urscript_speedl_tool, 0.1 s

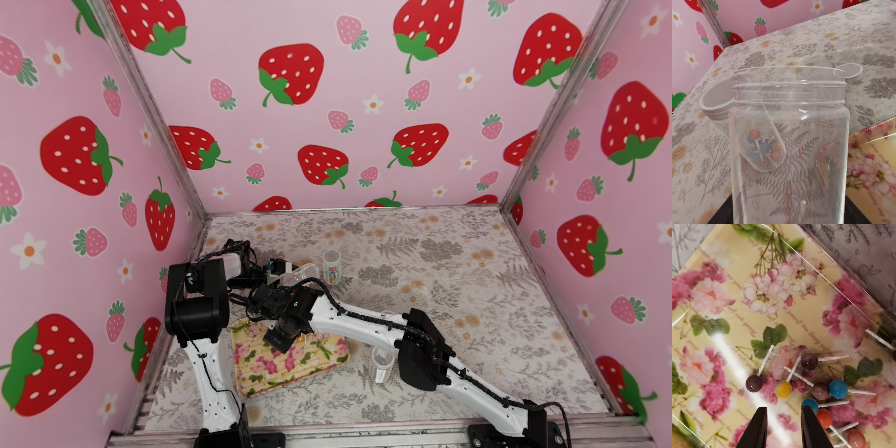R -164 810 343, -33 93 15, 48 3 88, 24. L -124 776 497, 95 28 15, 6 29 -95, 54. Camera 866, -2 74 68, 100 2 0

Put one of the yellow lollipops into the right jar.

speedl(in_tool([-0.003, 0.001, 0.036, 0.00, 0.00, 0.00]), a=5) # right
rq_move(192) # right
speedl(in_tool([0.000, 0.000, 0.000, 0.00, 0.00, 0.00]), a=5) # left
rq_move(218) # left
